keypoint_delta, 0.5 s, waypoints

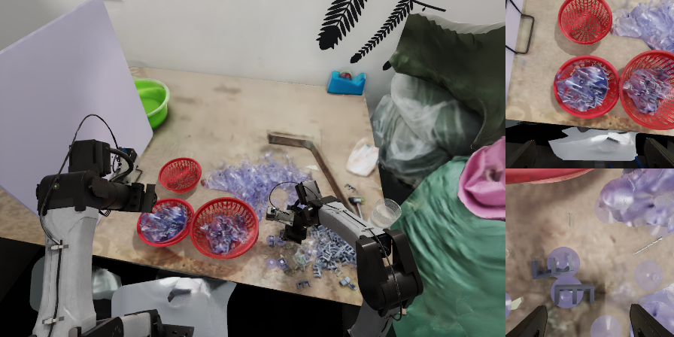R 122 825 411, -41 90 17, 20 -9 98, 72. L -296 562 364, 4 87 50, 100 -1 -6, 92. Camera 879, 1 77 64, 100 -1 0

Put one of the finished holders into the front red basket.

R501508495493495489497503498 L500500500
